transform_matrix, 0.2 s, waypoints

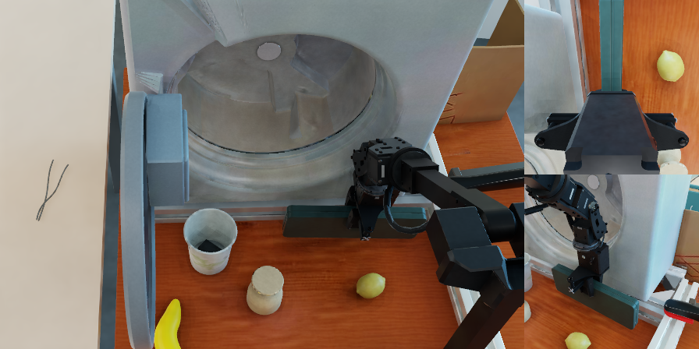R 269 24 81, 9 1 -100, -100 2 -9, 19. Camera -207 247 842, 58 -10 -81, -6 -99 9
matrix: -0.020 -0.995 0.094 0.269 -1.000 0.021 0.015 0.024 -0.017 -0.094 -0.995 0.081; gripper: 0.019

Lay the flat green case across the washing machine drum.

matrix: -0.019 -0.985 0.172 0.272 -1.000 0.022 0.014 0.024 -0.018 -0.172 -0.985 0.103; gripper: 0.004
